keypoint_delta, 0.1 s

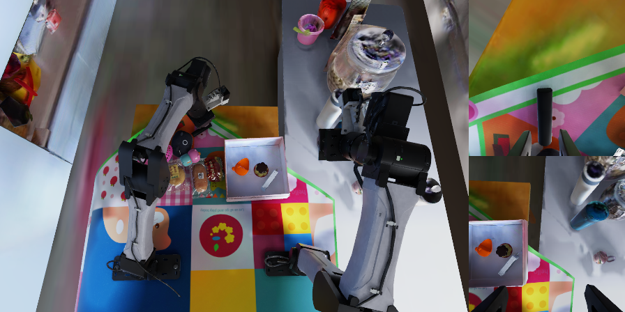R 245 586 244, -1 87 49, 100 0 3, 71. L -95 823 413, 12 99 8, 59 -1 -81, 26. Camera 889, 1 94 33, 100 -1 0

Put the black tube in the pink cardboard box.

R500500500500500500500500500 L500497499502501498497501505
